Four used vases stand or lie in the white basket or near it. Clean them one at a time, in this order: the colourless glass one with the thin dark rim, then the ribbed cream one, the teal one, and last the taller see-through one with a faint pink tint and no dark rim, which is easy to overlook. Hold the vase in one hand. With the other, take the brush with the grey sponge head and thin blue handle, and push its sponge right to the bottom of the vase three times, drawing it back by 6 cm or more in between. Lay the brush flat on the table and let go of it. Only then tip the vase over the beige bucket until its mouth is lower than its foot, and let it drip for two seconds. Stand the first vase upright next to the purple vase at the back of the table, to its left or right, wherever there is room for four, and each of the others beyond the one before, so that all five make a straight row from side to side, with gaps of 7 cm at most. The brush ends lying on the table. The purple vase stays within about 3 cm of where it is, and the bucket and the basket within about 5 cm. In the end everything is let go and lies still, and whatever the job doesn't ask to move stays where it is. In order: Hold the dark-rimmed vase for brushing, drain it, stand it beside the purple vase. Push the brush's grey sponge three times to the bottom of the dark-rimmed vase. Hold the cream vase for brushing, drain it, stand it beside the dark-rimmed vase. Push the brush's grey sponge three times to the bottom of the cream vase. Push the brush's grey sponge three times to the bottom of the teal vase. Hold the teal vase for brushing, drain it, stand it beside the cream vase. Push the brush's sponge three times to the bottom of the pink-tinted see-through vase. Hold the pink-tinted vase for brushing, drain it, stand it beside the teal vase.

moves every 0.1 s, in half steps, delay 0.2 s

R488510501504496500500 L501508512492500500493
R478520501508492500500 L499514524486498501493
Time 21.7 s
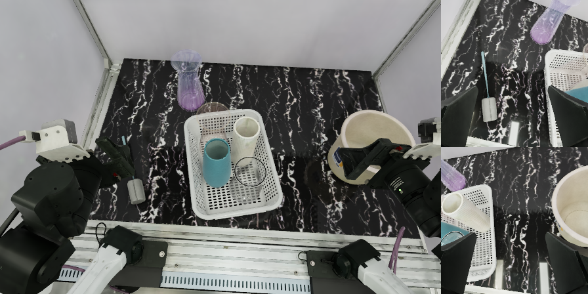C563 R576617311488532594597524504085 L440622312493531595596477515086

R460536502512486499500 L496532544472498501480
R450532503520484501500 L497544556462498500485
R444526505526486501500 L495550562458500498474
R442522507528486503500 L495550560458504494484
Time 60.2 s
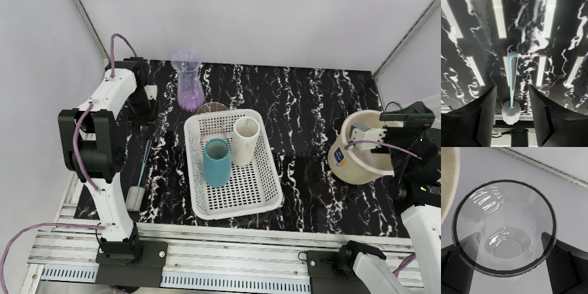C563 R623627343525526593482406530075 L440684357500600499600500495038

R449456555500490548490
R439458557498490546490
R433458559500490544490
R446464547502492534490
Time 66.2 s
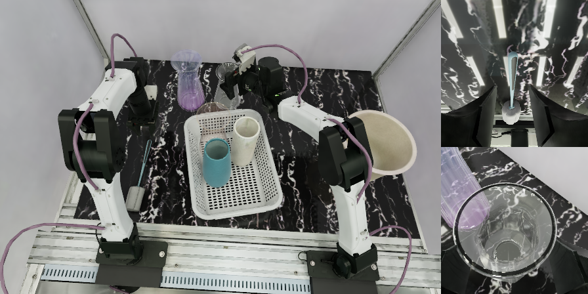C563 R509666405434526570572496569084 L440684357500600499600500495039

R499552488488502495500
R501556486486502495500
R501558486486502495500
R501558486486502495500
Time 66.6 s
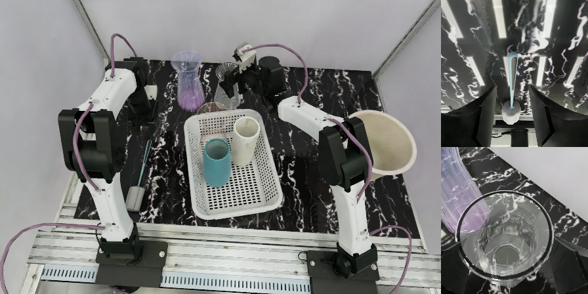C563 R509664406433523571572495569085 L440684357500600499600500495039

R513540481488502495500
R525522475490502495500
R544512464490504495500
R560494457492504494500
R569468448494504496500
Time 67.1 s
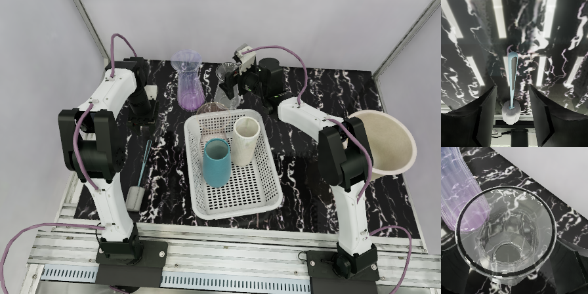C563 R509667403433526570571497570085 L440684357500600499600500495039

R577456448496504496500
R585450444494504500500
R585450438490502505500
R586450426493496510500
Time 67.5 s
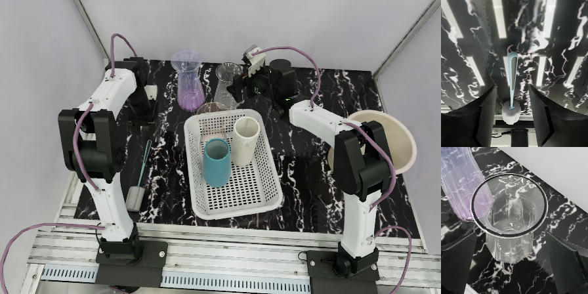C563 R518658396433524570572497570085 L440684357500600499600500495039

R588448417495492514500
R576464410495490516500
R559474409497490516500
R544488412497488514500
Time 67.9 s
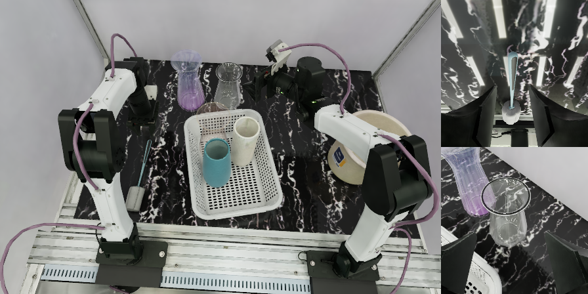C563 R530644386430517569570499571085 L440684357500600499600500495039

R533504408495488512500
R533508408495490510500
R535512408495492510500
R531516404495492510500
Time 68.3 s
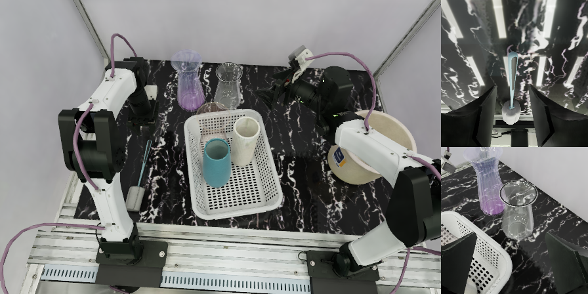C563 R535638373424509565565501576085 L440684357500600499600500495039

R527520404496492508500
R525530407494494508500
R513544409492494506500
R505556410490494505500
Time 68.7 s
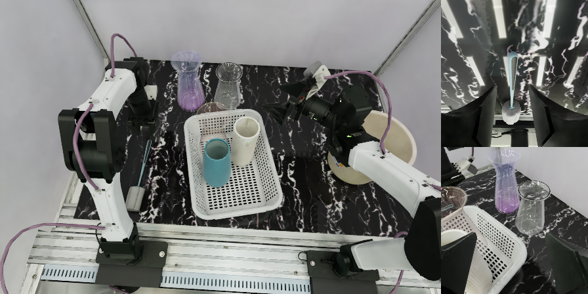C563 R538635360421503561561501579085 L440684357500600499600500495039

R500566412490492505500
R497562432488494503500
R485574443490498501500
R478582453492502496500
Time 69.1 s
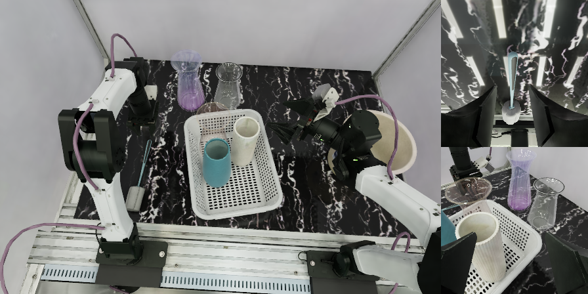C563 R539638345418498557557500582085 L440684357500600499600500495039

R478594455492504494500
R491580474492508494500
R498568492494512494500
R496562504494512492500
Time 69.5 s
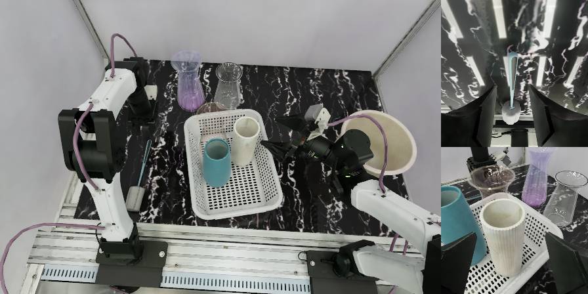C563 R534645337415497553553499585085 L440684357500600499600500495039

R492572504490512491500
R492582504484510491500
R498588504481512489500
R500584504481512489500
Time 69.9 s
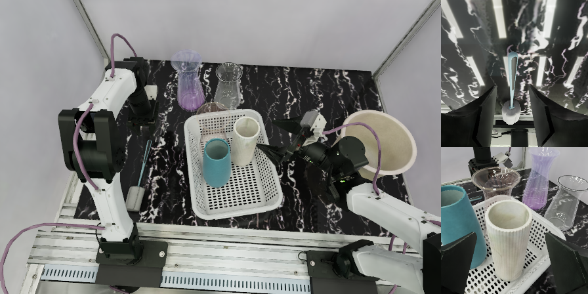C563 R532645337415494553553496585085 L440684357500600499600500495039

R504576504484510491500
R506562504482508493500
R508552502480506493500
R508550502478506493500
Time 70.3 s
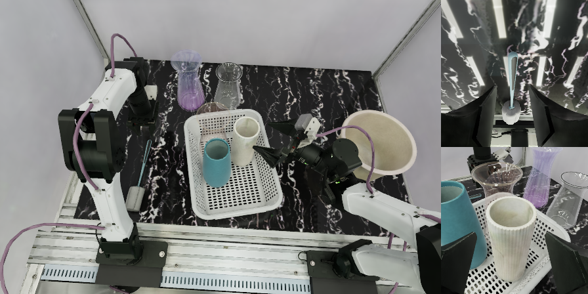C563 R530647337416495553554496584085 L440684357500600499600500495039

R508550502478506493500
R508550502480506493500
R508546502482506493500
R508546502482506495500
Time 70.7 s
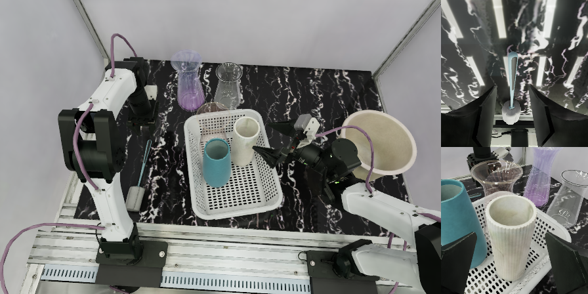C563 R530648337416496553554496584085 L440684357500600499600500495039

R508546502482506495500
R508546502482506495500
R506546502482506495500
R506546500482506495500
R506544500482506495500
R508544502482506495500
R508544502482506493500
R508544502482506495500
R508542502484506495500
R508540502486506495500
R508540502486506495500
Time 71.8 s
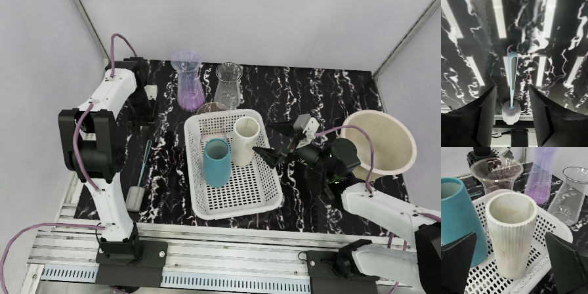C563 R530649337416497554554497584085 L440684357500600499600500495039

R506540502486506495500
R508540502486506495500
R508540502486506495500
R508538502486506495500
R508538502486506495500
R508540502486506495500
R508540502486506495500
R506540502486506495500
R501532512490508497500 L498512496
R493526524496510496500 L495524490502502500500
R484538531492512494500 L491542480
R476548533490512495500 L486558471502504500500
R472554533488512495500 L489552479506506500500
R474556535488512493500 L490542493512506499500
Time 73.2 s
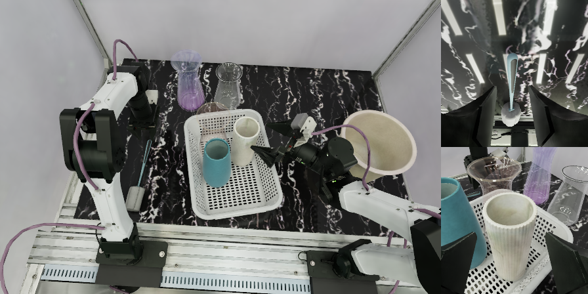C563 R528651338416498555555498584085 L440690352500600494600499495039

R474548535490512495500 L490536506512506499500
R474540535492510494500 L491538510512504499500
R474532533494510496500 L491536512510504499500
R474528533494508496500 L490542506506502500500
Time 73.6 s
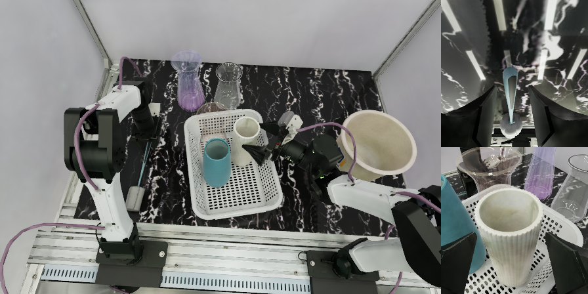C563 R523656342417501556556501583085 L440698350500600495600499493039

R479526527494508496500 L490536503
R487526523494508496500 L490534499
R495526514494508496500 L490526495
R499528512494508494500 L490524495
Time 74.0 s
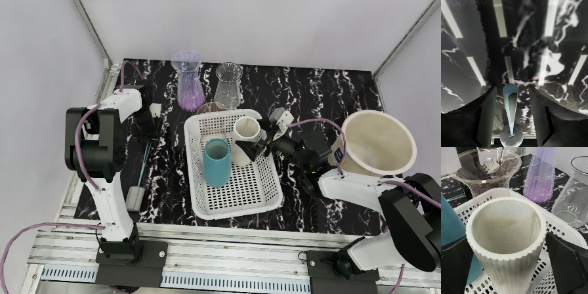C563 R519656345417501556556501583085 L440701351500600498600499493039

R499528510494506494460 L492528494500502500462
R497528510494506494460 L490530495500502500462
R501524510494506494460 L492518506504502502474
R504520508496506496460 L491506516508502504500
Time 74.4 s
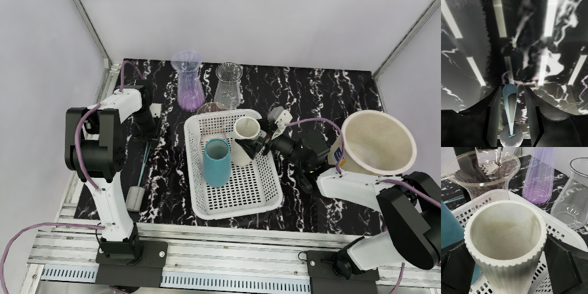C563 R519656346418501557557500582076 L441701351502600498600498493001

R504520508496504496460 L491506516508502504500
R504520508496504496490 L491506516508502504500
R502506508496504496490 L491506516508502504500
R500494508498504496490 L491506516508502504500
R501472510500504498490 L490488508504502504500
R503450510504504502490 L492468500502502504500
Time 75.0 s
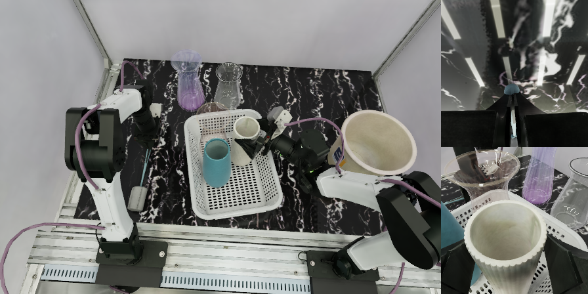C563 R519656346418501557557501582076 L441701351502600498600498493001

R502440508506504502490 L496440498504502502500
R502432506508504504490 L502410496504504498500
R502444506508504504490 L506408494504504494500
R508450504504504504490 L519392483507508490500
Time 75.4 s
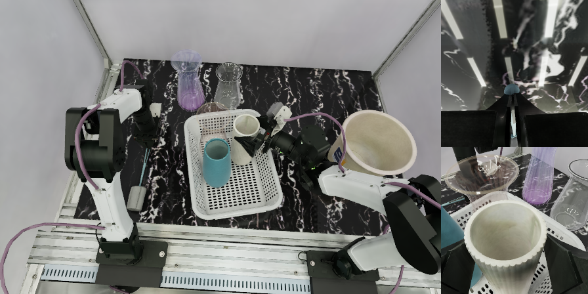C563 R518652347418502557557501582076 L440700353500600500600500493001

R510452501 L530390466509510484500
R512448499500502504490 L536394456507512482500
R514424493504500506490 L553382447513514473500
R520412491504498508490 L569380436514516469500
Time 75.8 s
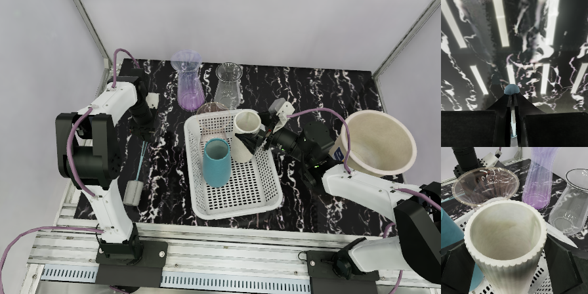C563 R518648346418502557557501582076 L440687354502600509600499490001

R523404485504496508490 L587374430518516463500
R527400483504494508490 L599368431522514459500
R529404481504492504490 L603368435526514457500
R529412481504490500490 L607372438526514457500
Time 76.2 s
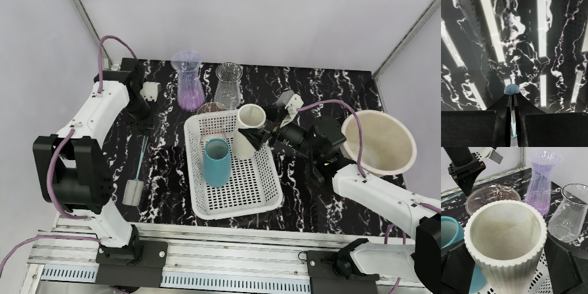C563 R521636344417497555555500583076 L448669350514596523598490483001

R533430482504488494490 L597390443522512461500
R535448484503488488490 L590404451518512463500
R537464484503488484490 L578414460518510465500
R527480489503492486490 L559436471511506471500
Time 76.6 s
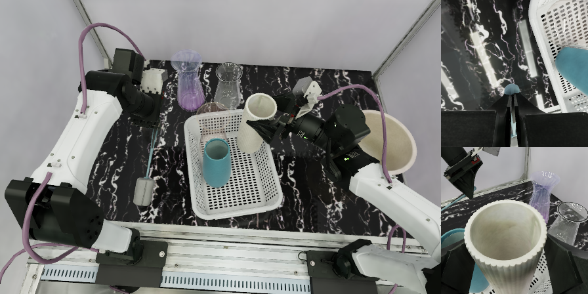C563 R525623341414496550551498586076 L461651345529588538594481473001

R531490486503492484490 L559428473515508473500
R535496486503492482490 L561418473519508473500
R545496488505492478490 L569402472525510471500
R542490490507494482490 L561404475525510471500
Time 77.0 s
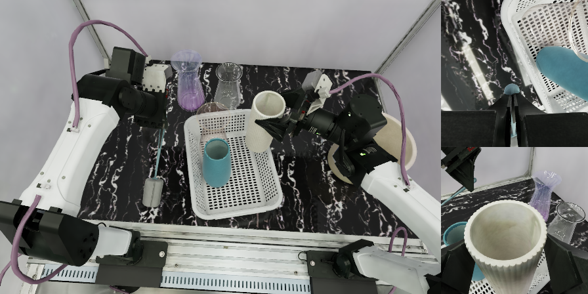C563 R528622340411502546546496589076 L467645343537583542592475469001

R541496484507492482490 L563398473524510469500
R541508480505490482490 L565400471524510469500
R547514480503488480490 L572396464524512469500
R541512484503490484490 L562406467523512471500
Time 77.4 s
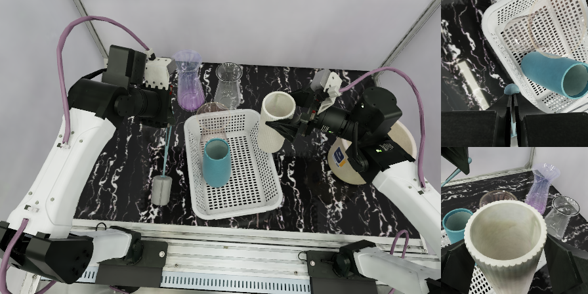C563 R534621338410508543543491590076 L474635340545574550588472463001

R539514480503488486490 L559400469525510471500
R537518474503488486490 L559398469525508471500
R539522470501486486490 L564392467528510469500
R533516472501488488490 L555400471525508473500
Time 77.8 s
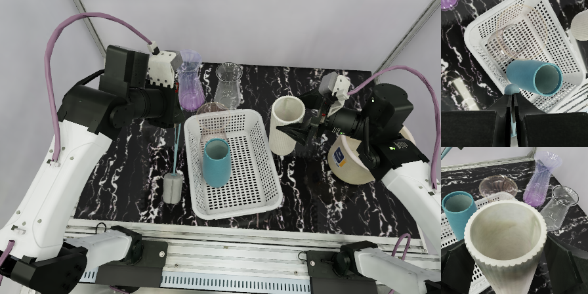C563 R541624337409514540539488591076 L482625337553565554584469456001

R526528469497486490490 L549398473527506473500
R522542463494486492490 L551394473527506473500
R524556459490484493490 L557390471529508471500
R520554461490486495490 L547400472527506473500
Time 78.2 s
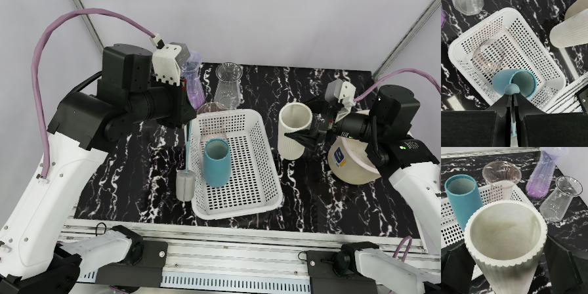C563 R545627334409519536534487593076 L490615334561554558579467449001

R516568461486486495490 L543396474529506473500
R512578459480484497490 L545392474529506473500
R512586459478484497490 L551382473533508470500
R510572467480486499490 L539398478527506473500
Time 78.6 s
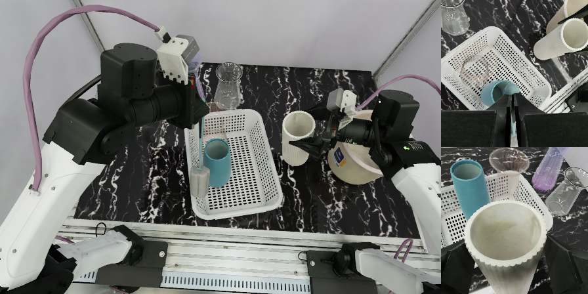C563 R548633331408522532530488595076 L497606330567543561574466442001

R506566470480488499490 L543402484527506473500
R505560472480488501490 L549402487527508475500
R504556470482488501490 L557398487529510475500
R501536474486490503490 L562390489533512472500
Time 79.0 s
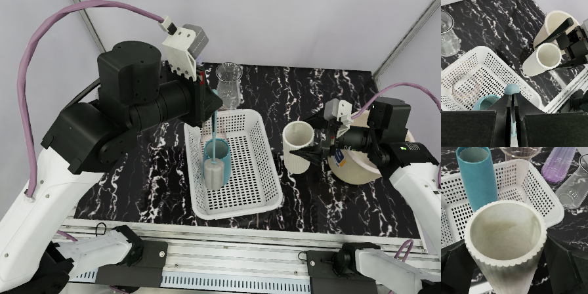C563 R549638329408525528527490596076 L503597329572532562570467436001

R499518478490492505490 L560394493535510474500
R495502480492492506490 L556396491537510476500
R495502482492492506490 L560388489539510474500
R495502482492492506490 L560384489541510474500
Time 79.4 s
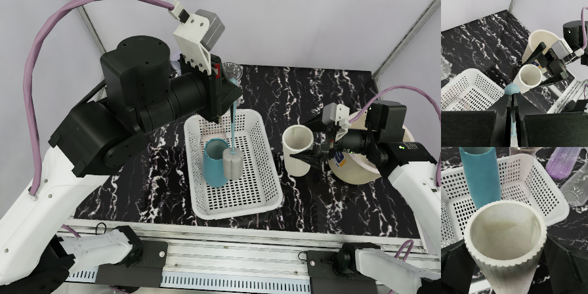C563 R549641328407527526525490596076 L514586327578517561563470428001

R495502482492494504490 L556388491541508474500
R497504482492494504490 L558390493541508474500
R497504482492494504490 L558392493543508474500
R497504482492494504490 L554396493539508474500
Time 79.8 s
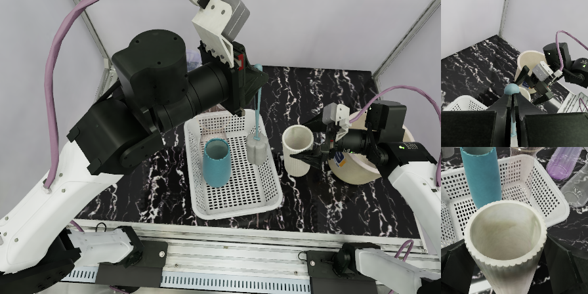C563 R549641328407526526524490597076 L522576327581503559557476422001

R497504482492494504490 L558402491541508472500
R497504482492494504490 L558410491539508472500
R497502484494494504490 L542424490533506476500
R497502488496496504490 L527452489525506483500
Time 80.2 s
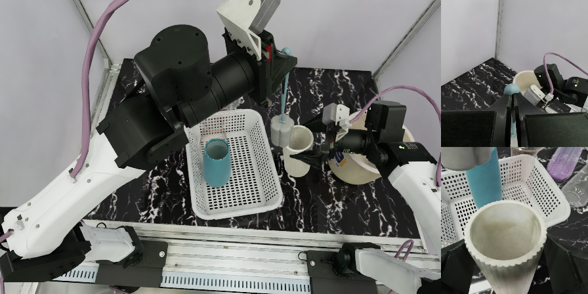C563 R549641327407526525524492597076 L533567327583486555553484416001

R500502494 L511474489517504487500
L507488486513504489500
L507506486510504494500
L501498484508504496500
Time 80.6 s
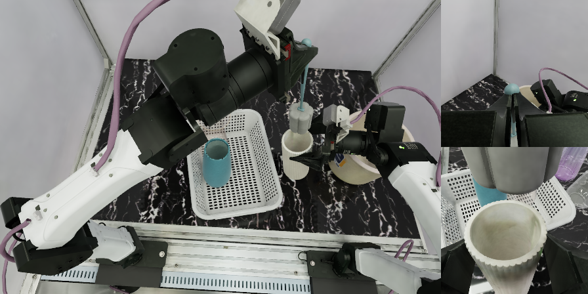C563 R549641326406525523522493597076 L538565328582478553551488415001

L493486480510504492500
L487478475509504490500
L487482479508504492500
L487484481504504494500
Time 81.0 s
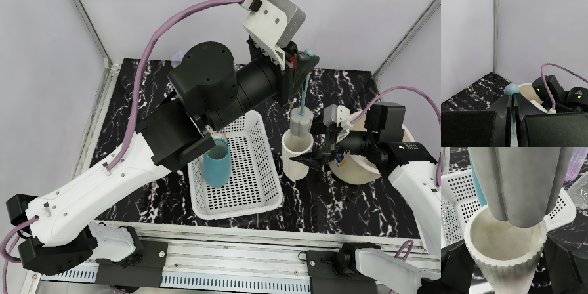C563 R549641326406525523522493597076 L540570329582479553551489415001

L489482485504504496500
L489484485502504498500
L489484485
L489484485502504498500
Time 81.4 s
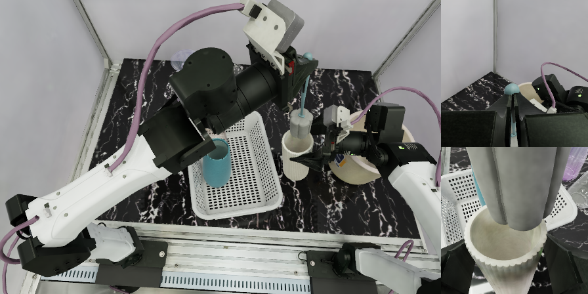C563 R549641326406525523522494597076 L540571329582479552551489415001

L489484485502506498500
L489484485502506498500
L491484482502506498500
L491484482
L491484482
L491484482
L491484482
L491484484
L491484484
L493486486
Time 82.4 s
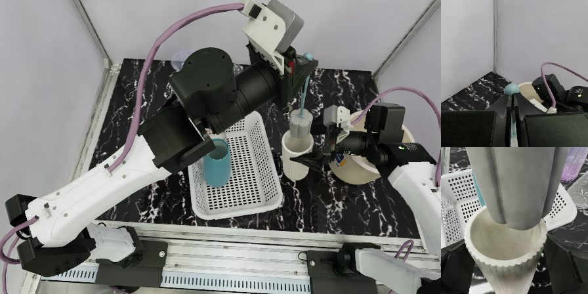C563 R549641326406525523522493597076 L540571328583479552551489415001

L497492490
L500494492
L500494492
L500494492
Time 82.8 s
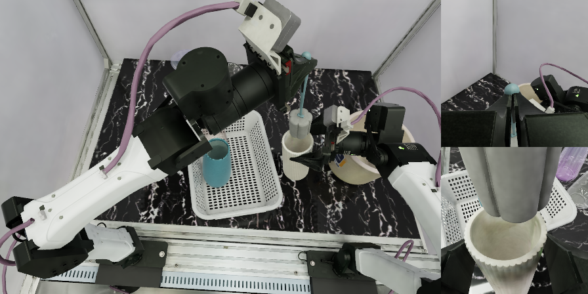C563 R549641326406525523522493597076 L539570328583478552551489414001

L500494492
L500494494
L498494494
L498494494
L500494494
L498494494
L498494494
